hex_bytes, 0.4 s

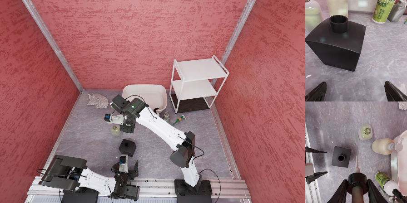R -145 647 356, -31 94 18, 10 -16 98, 33. L -143 852 232, 14 45 88, 99 -11 -10, 91. Camera 898, 0 77 64, 100 0 0

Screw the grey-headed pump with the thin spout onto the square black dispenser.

88B76B87B8497C074CBFA7F073E7B075D902857009
